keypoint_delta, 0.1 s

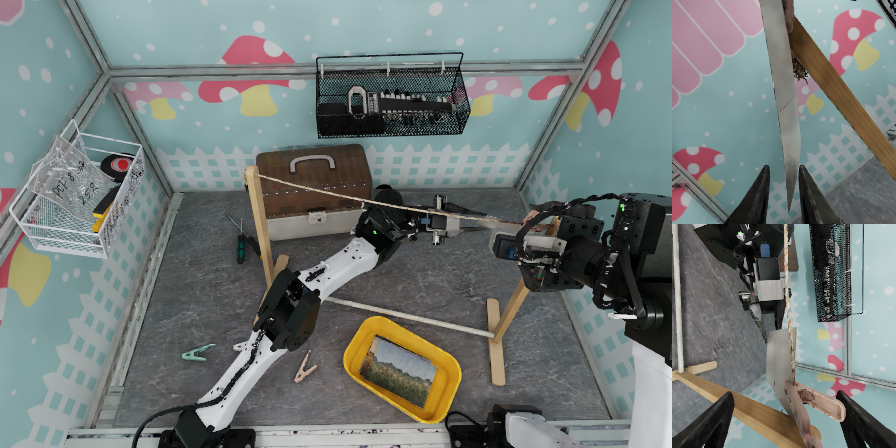R 305 484 349, -21 56 80, 13 -79 59, 86. L 288 599 465, 93 -25 -26, -4 64 -77, 26. Camera 930, 0 79 61, 100 0 0

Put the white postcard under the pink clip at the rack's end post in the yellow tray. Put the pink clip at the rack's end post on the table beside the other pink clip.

R499494501499485518504485501 L498496500499496501499500493
